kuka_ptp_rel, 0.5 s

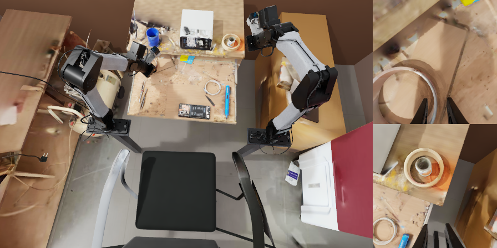R joints 20 95 85 -50 0 0, 392 -256 199, 47 17 -87, 34 -94 0, 23. L joints -25 99 44 -2 10 13, 338 214 26, 42 -37 -83, -66 -75 1, 26. Camera -267 4 985, 30 1 -95, 7 -100 1

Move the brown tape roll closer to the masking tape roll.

R: PTP_REL {A1 0.00, A2 0.00, A3 -0.07, A4 0.00, A5 0.00, A6 0.00}
R: GRIP(23.0)
L: PTP_REL {A1 -0.37, A2 2.11, A3 0.83, A4 0.80, A5 -0.38, A6 0.28}
